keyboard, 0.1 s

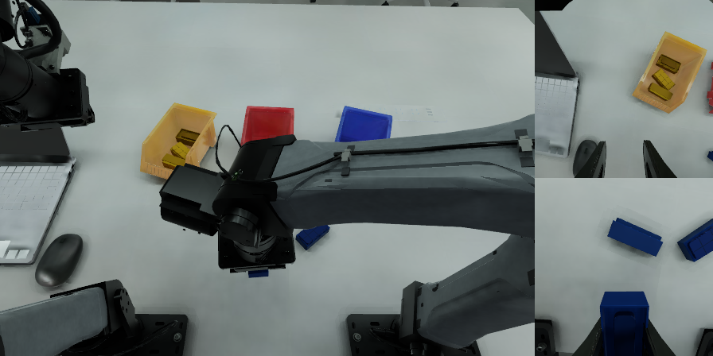R -15 473 186, -1 99 17, 100 -1 8, 31. L -290 327 348, -7 87 49, 99 1 14, 36. Camera 567, 0 81 58, 100 0 0

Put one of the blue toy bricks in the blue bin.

R> d2 r3 w11 q2 x31
